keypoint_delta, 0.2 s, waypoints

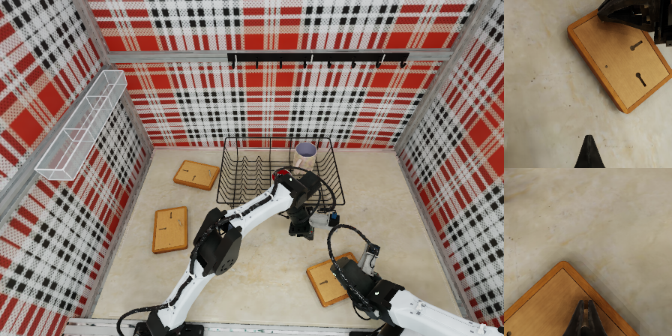R 317 847 285, 29 70 66, 90 4 -44, 5. L 169 792 365, 41 87 -27, -28 -16 -95, 0. Camera 887, -2 77 64, 100 2 0

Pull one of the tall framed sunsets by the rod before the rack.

R503504495489501505528499483 L505499488494507512494505512
